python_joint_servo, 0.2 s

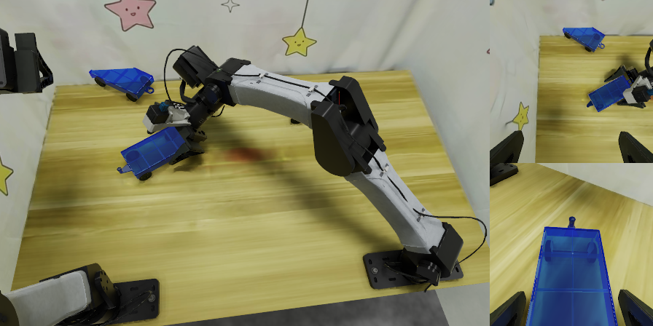R joints 45 153 131 -42 -53 -64, 317 199 43, -38 75 -54, 86 50 9, 92. L joints 12 76 99 -83 7 10, 274 348 315, 50 -2 -86, 0 -100 2, 92. Camera -38 87 631, 44 -11 -89, -12 -99 6
right.servo_j([0.789, 2.672, 2.290, -0.726, -0.928, -1.120])
right.gripper.move(0.092)
left.servo_j([0.213, 1.327, 1.725, -1.456, 0.125, 0.181])
left.gripper.move(0.092)

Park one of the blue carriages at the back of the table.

right.gripper.move(0.088)
